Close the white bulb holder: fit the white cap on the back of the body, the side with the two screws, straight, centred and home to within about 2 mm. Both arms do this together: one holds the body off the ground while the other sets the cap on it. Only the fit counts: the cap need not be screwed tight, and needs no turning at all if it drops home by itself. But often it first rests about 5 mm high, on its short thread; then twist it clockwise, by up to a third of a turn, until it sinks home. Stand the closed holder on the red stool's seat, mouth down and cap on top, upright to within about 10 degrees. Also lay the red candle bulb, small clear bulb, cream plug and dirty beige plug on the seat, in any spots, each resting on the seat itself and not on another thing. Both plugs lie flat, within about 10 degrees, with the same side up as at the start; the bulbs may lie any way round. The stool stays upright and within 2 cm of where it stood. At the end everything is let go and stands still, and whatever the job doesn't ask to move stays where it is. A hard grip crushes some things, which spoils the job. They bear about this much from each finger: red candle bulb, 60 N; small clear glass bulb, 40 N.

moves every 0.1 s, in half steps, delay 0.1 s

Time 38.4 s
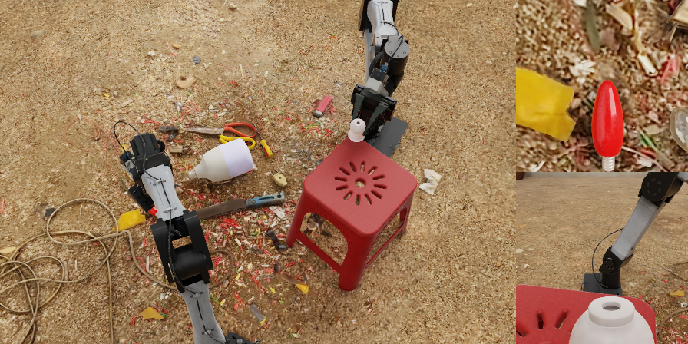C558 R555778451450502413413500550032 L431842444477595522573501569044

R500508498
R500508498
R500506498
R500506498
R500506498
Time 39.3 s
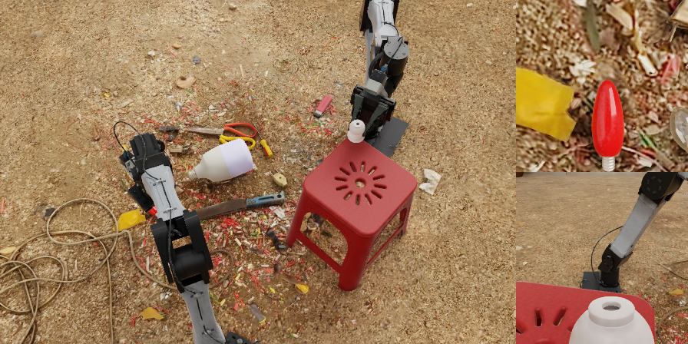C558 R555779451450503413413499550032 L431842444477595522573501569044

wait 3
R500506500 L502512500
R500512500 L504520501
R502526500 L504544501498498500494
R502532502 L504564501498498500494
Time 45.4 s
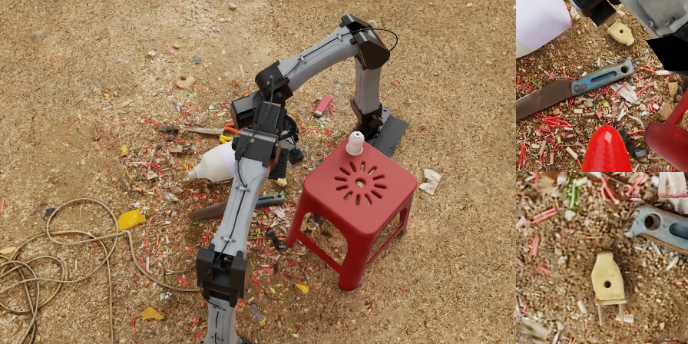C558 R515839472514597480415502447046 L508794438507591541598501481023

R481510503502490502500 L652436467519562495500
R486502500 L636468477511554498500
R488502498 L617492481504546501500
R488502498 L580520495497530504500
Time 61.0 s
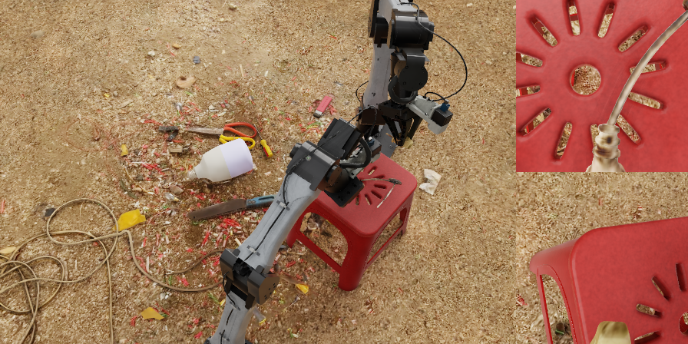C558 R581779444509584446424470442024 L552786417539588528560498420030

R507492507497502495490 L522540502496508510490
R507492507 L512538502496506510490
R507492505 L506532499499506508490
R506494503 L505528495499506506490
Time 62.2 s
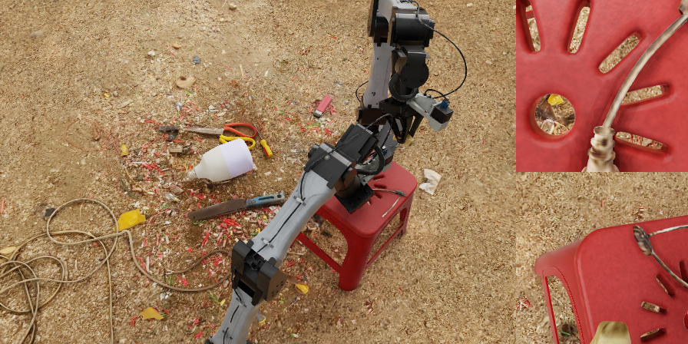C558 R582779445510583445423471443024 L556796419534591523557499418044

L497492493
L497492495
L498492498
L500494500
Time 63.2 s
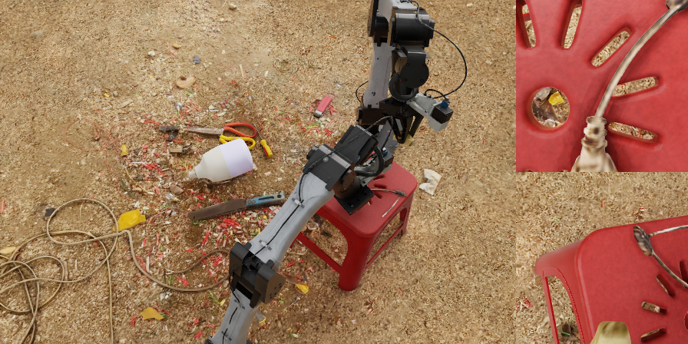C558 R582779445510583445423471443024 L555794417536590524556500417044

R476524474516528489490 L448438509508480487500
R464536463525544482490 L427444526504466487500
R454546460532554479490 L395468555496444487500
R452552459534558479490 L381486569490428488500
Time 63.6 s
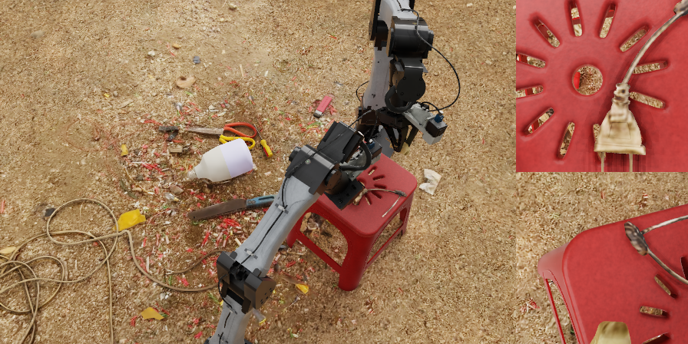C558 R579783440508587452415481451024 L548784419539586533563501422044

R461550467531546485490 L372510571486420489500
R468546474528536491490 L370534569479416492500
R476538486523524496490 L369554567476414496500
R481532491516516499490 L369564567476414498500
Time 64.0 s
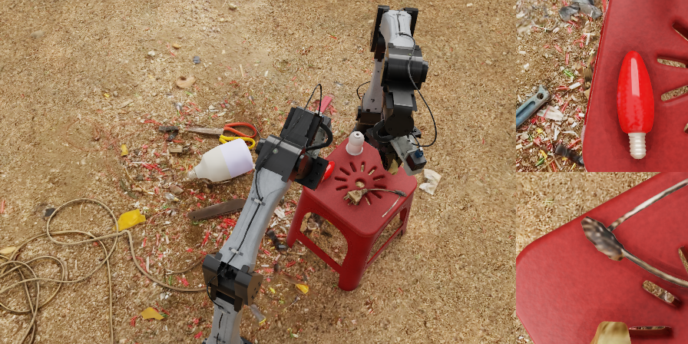C558 R575792435508594467406496467024 L527784430528587541588494453044

R484520497510510502490 L368578563476412500500
R486516502506508503490 L368590561475412502500
R486514502506506503490 L365608556473412503500
R485514504506506503490 L365618554473414503500
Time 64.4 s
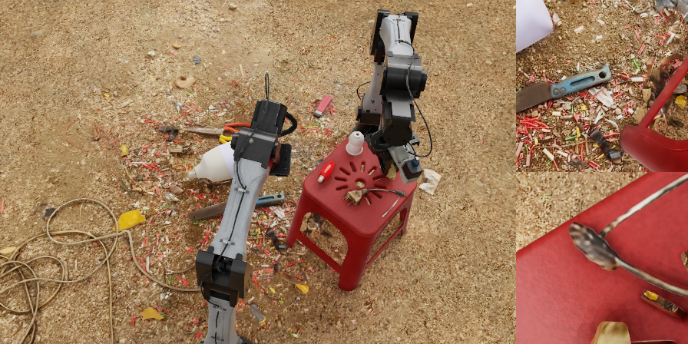C558 R575794434508595470405498469024 L506793439510590541599492494044

R485514504506506503517 L362626547475414506500
R485514504506506503517 L363628541477416506500
R485514504506506503512 L362630535479416506500
R485514504506506503500 L361630529479416506500
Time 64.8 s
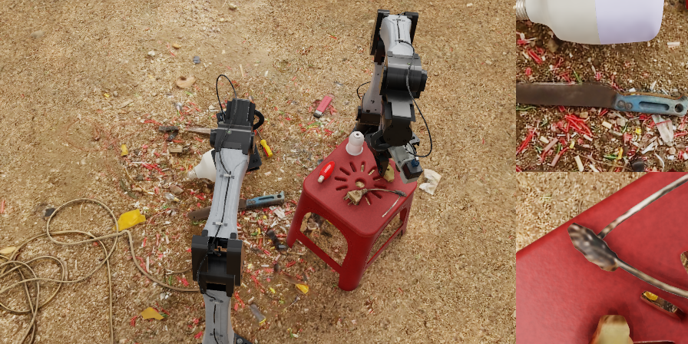C558 R575794434507595470405498470040 L485809447492594533593495536044

R489512502504504503500 L358630524483418507500
R494508501 L358630522486418508500
R496504501 L361624517491422507500
L366620512495426505500
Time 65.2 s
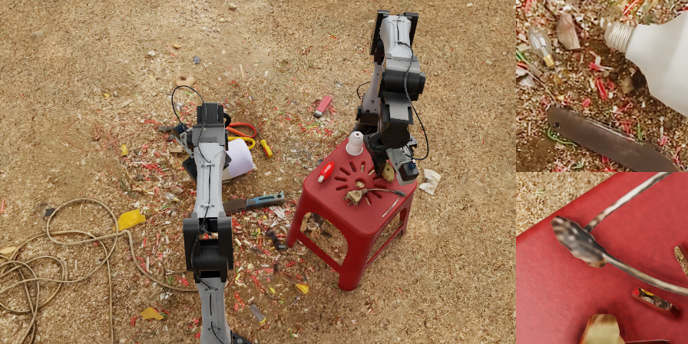C558 R573796434506596471404497471040 L463826452479595523572500569044

L394600504495440503500
L419582498493452503500
L452558494493470503500
L472542495495480503500
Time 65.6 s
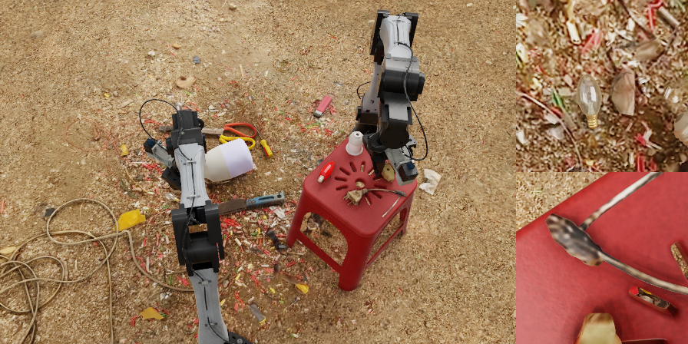C558 R573796434505596471404497472040 L448838454472595516551500586044

L481530495496488501500
L483530491492490501500
L483532491492490501500
L483530491492492501500
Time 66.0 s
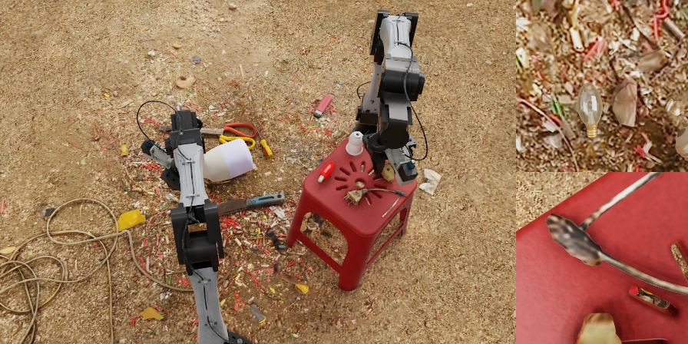C558 R573796434506596471404497472040 L447838455471594517548499588044

L485528491492492501500
L491518492494496501500
L497508495
hold
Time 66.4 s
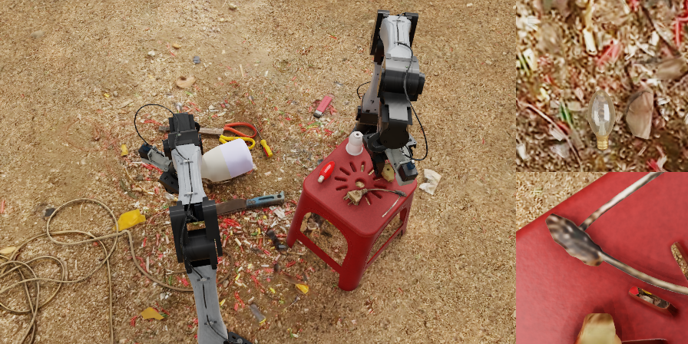C558 R573796434505596471404497472040 L445842454470595513545502589044

hold
hold
R499490504498500500500 L498508502500500500493
R499480506494500501500 L495516503500500500493
R500452514486500502500 L489538502500498500491
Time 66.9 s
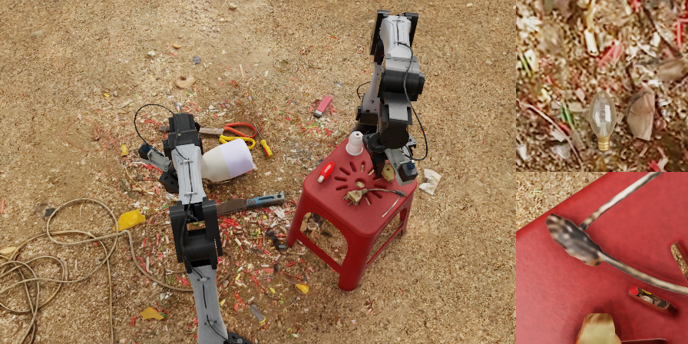C558 R573796434505596471404497472040 L445842454470595513545502590040

R498426522479500503500 L485558504500498500494
R518408527469492503507 L482568499
R536402526461484501507 L484566499
R574418529462468499514 L488550500
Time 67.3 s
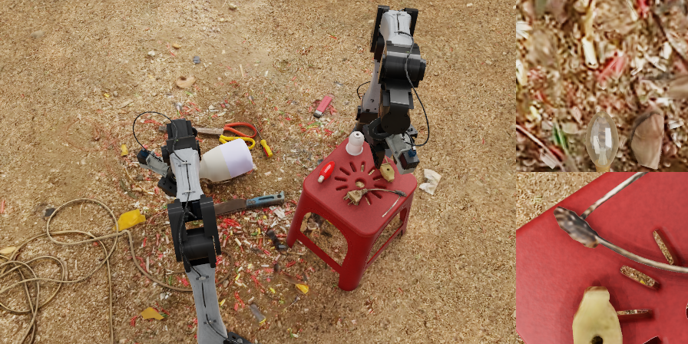C558 R573788436504593464404494472045 L443850455469594513543502590033

R605432528464456500511 L489540502
R621446539472448497508 L493534503
R621462551482446497500 L493532503
R610468559490448498500 L496528501
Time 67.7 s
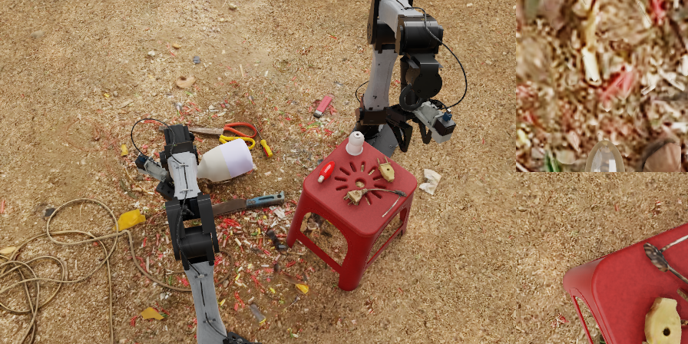C558 R589778441514585449413487453059 L441856455469594512542502591033

R600472566496448499500 L496522499
R573472559498460500500 L498516500
R553466546496470499500 L500512500
R530472527496482497500 L500510500
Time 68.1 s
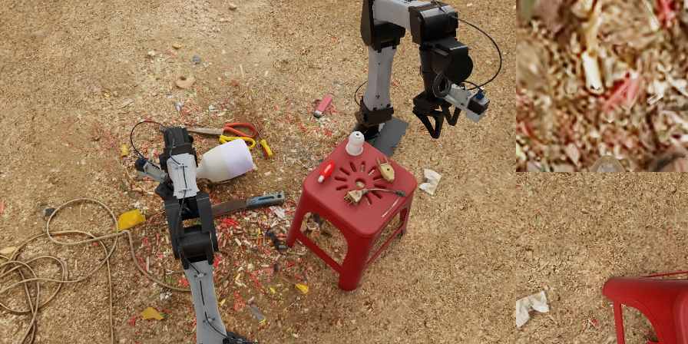C558 R605775450527585454427487432059 L440858455469594512542502591033

R516480513496490497500 L500510500
R509488506496494499500 L500510500
R509488506498494500500 L502508498
R507490505 L502504500
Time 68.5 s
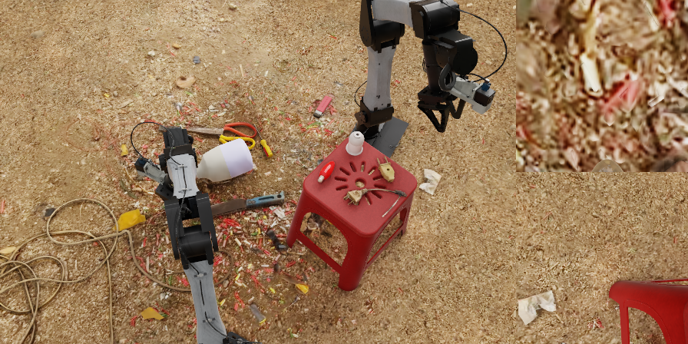C558 R607774452529584455430486430059 L440859455469594512543502590033

R506488503
R506492503
R504494503
hold
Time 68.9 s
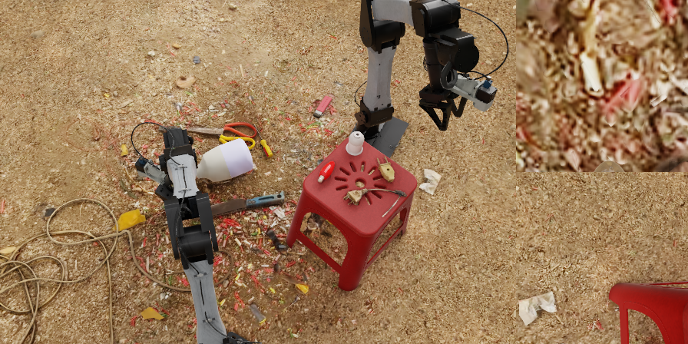C558 R607772452529584454431486429059 L440859455469594512544503590033

hold
hold
hold
hold
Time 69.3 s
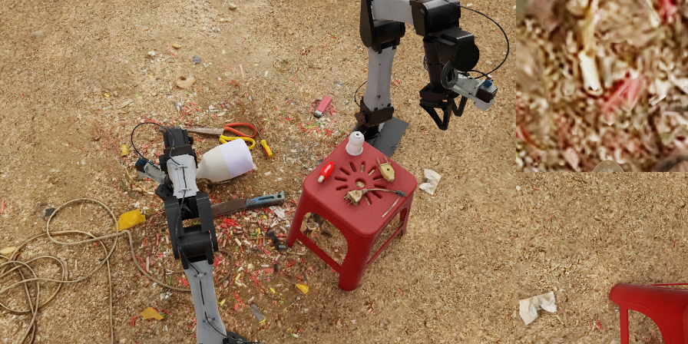C558 R607772453530584455432486428059 L440859455470595512544503590033

L500500500500498500495
L500500502500498500495
L500500502500498500491
L500500502500498500491
L497496504502498500491
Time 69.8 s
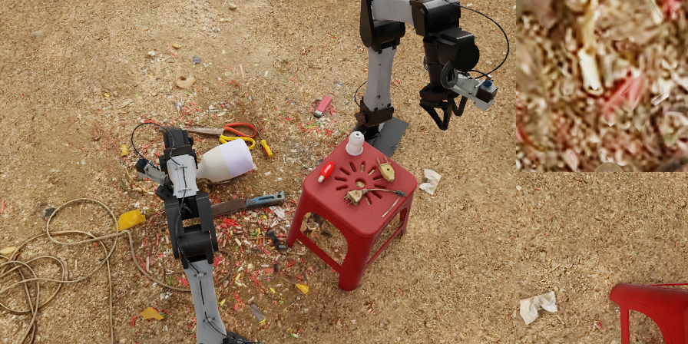C558 R607772453530584455432486428059 L440860455470595511544503590023

L497494504502498500491
L500480502502498500493
L502466502502500500495
L512432500502504500495
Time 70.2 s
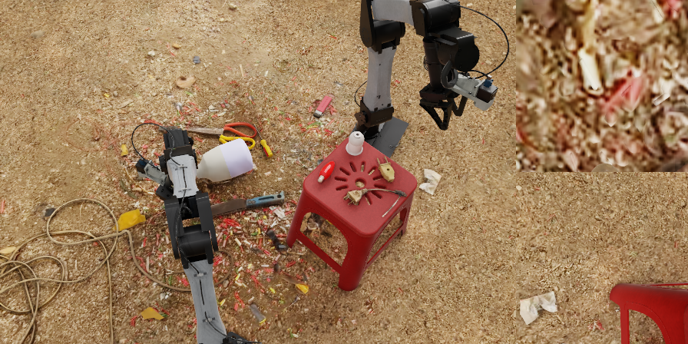C558 R607772453530584455432486428059 L440860454470595511544504590019

L522398504504508501506
L554366507508522501500
L578342509514534500500
L610328507516548501500
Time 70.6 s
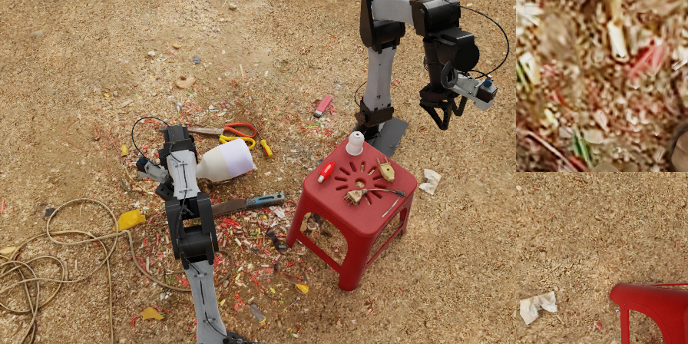C558 R607772453530584455432486428059 L444853450472596504547509588019

L626328501516556501500
L628338489516560501500
L627348483516560501500
L626354473516562501500
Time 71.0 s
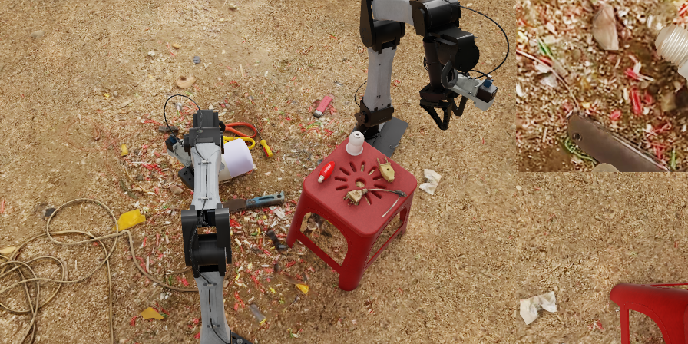C558 R607772453530584455432486428059 L463832449476596514569507572019

L627354469518564501500
L630358461520566499500
L631360458520566499500
L631366447522568500500
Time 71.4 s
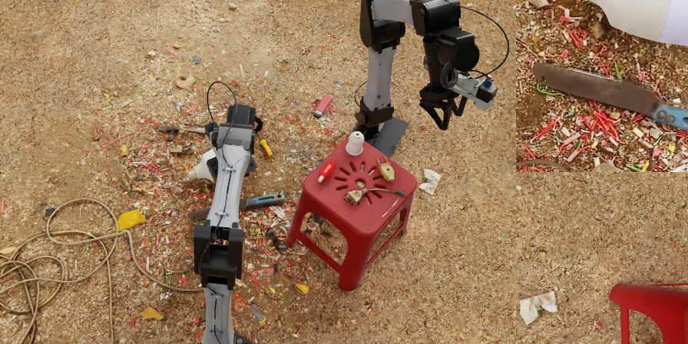C558 R607772453530584455432486428059 L484815443482596523588505546019

L631372443523568498500
L633380434523572498500
L635384432523572496500
L636396426521574495500
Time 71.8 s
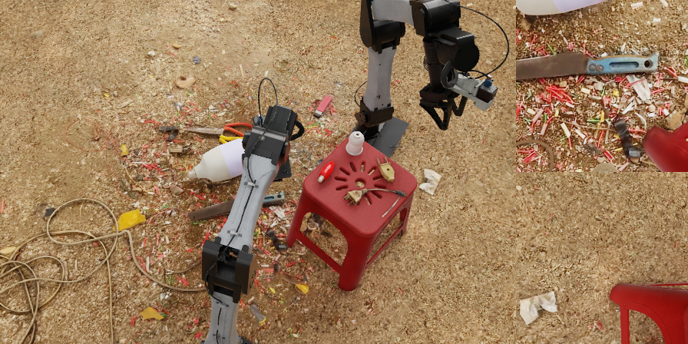C558 R607772453530584455432486428059 L506799435493593535599503512019

L639402422521576494500
L640416418520576491500
L640424415520578491500
L641442413516576491500
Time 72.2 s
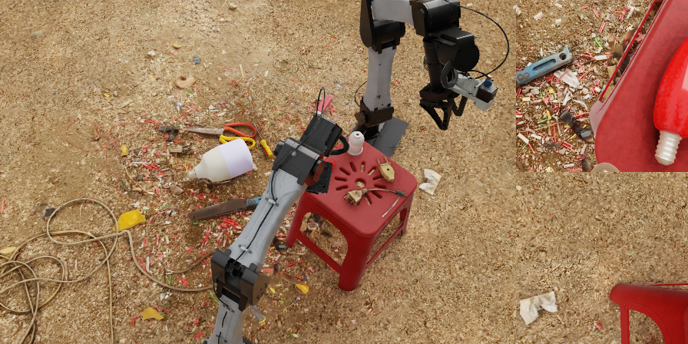C558 R607772453530584455432486428059 L531788425511590541596501473019

L643454413514576492500
L630480427507568495500
L618506439500560498500
L582530461495540505500
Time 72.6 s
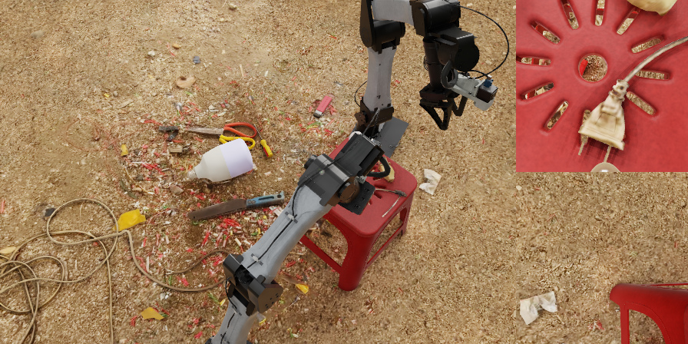C558 R607772453530584455432486428059 L554784413529587539580500440019

L557540477493526507500
L532534489493516505500
L519528493495510503500
L514520490498508502500
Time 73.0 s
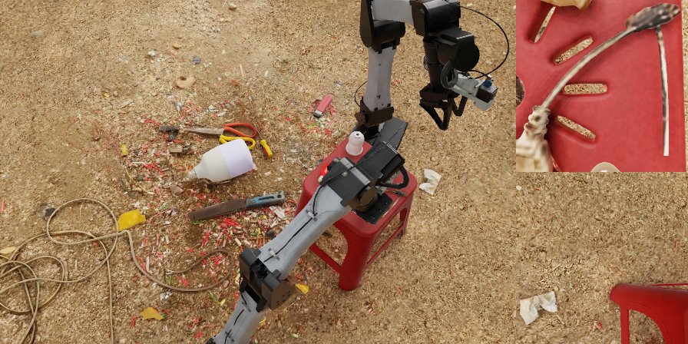C558 R607772453530584455432486428059 L562792411529591531572501431019

L508518487498506502500
L505506485498506500500
L503494484500506498500
L503486484501506496514
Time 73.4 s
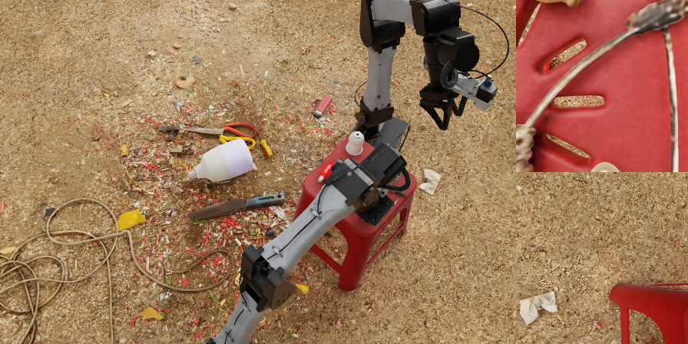C558 R607772453530584455432486428059 L563796412527592529572501431019

L503486484501506496512
L503486484501506496507
L502486486502506498500
L502486488
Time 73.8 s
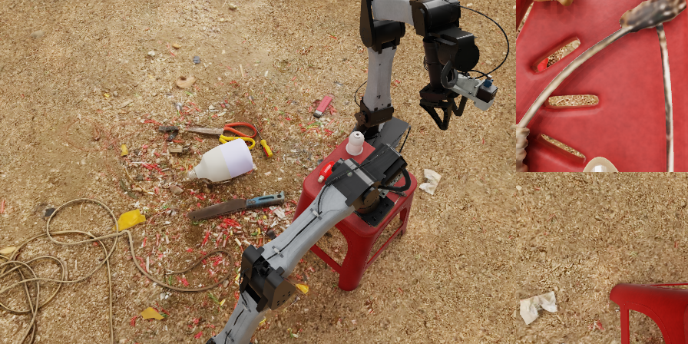C558 R607772453530584455432486428059 L564796411527592528571500430031

L499486492
L497488495
L496494499
hold
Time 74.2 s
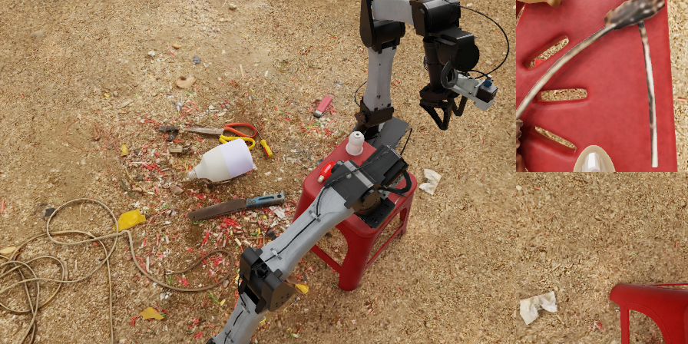C558 R607772453530584455432486428059 L564794410529591529570501429031

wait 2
L496492497500500498500
L493482495503498496500
L484456489508500491500
L474434483513502486500
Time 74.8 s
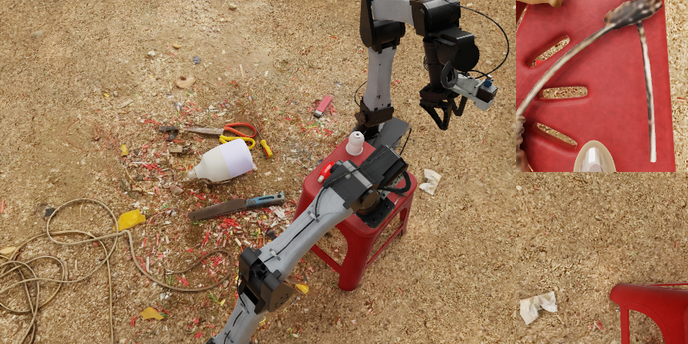C558 R607772453530584455432486428059 L563793410530591530570500428031

L453418490518508481510
L437416499520514479510
L420420517522524477514
L410428527522532477509
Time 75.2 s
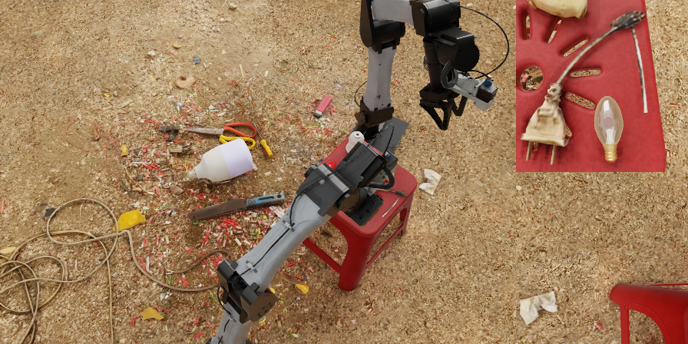C558 R607772453530584455432486428059 L556779407542583537567500426043

L410434529524540480505
L415436524524546478500
L426436520526548478500
L432434517526550476500
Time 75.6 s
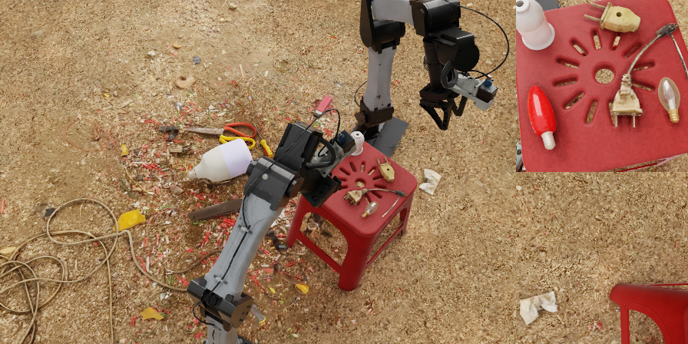C558 R607772453530584455432486428059 L537766414556572541558502418049

L454438506524544480500
L474446508522540479500
L499472508513530486500
L506490511508520491500
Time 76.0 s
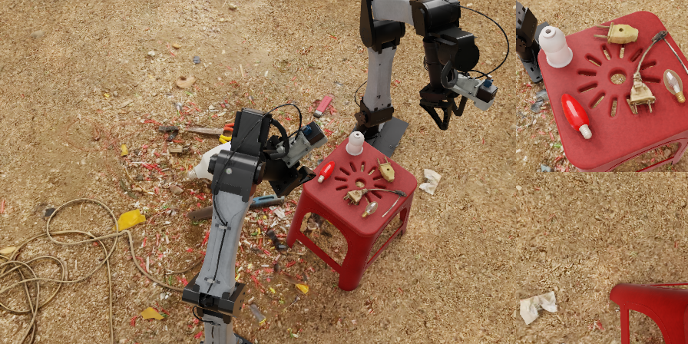C558 R607772453530584455432486428059 L526757415568562538544507411049

L511496508503512494500
L505498507501506496500
L502498511
L502500511
